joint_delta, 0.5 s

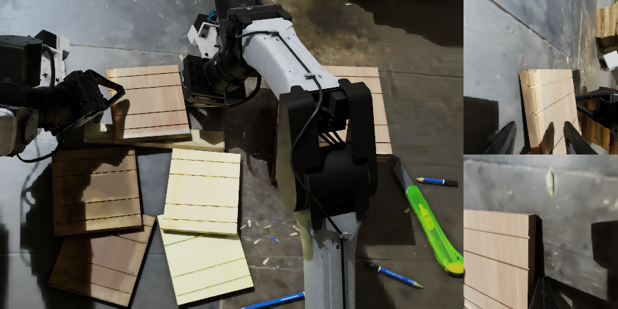R joints 10 137 106 -53 -24 7, 459 -77 13, 3 42 -91, 9 -90 -42, 0. L joints -9 120 61 11 37 -40, 452 57 31, 44 -67 -59, 5 -64 77, 51. Camera 0 -3 871, 38 -15 -91, -6 -99 14

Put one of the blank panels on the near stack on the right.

R508503494506508503500 L472514509492480475499
